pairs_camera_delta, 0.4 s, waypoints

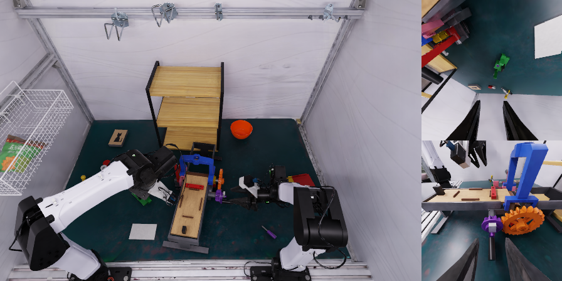R 88 212 853, -95 9 30, 14 -73 67, 44. L -232 156 792, -27 29 92, -50 77 -39, 38. Camera 873, 0 -66 -75

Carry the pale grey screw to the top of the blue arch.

R: position x=+0 y=-2 z=+0 rotation rx=+0.0 ry=-0.2 rz=-0.1 grip=+1 | L: position x=-145 y=+2 z=+67 rotation rx=-7.8 ry=-22.1 rz=-25.0 grip=+1
